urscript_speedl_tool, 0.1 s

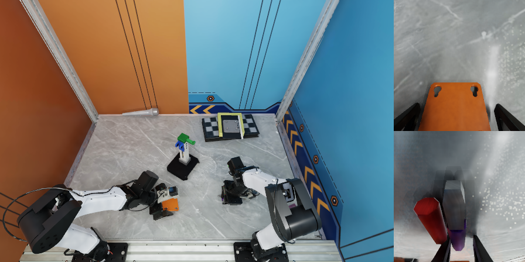R 120 881 334, -34 94 -3, 9 0 -100, 26. L -125 870 312, 61 79 10, 18 -1 -98, 91. Camera 896, 0 77 64, 100 0 0

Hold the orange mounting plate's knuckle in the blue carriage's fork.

speedl(in_tool([-0.003, 0.005, 0.002, 0.00, 0.00, 0.00]), a=5) # right
rq_move(183) # right
speedl(in_tool([0.002, -0.004, -0.002, 0.00, 0.00, 0.00]), a=5) # left
rq_move(2) # left
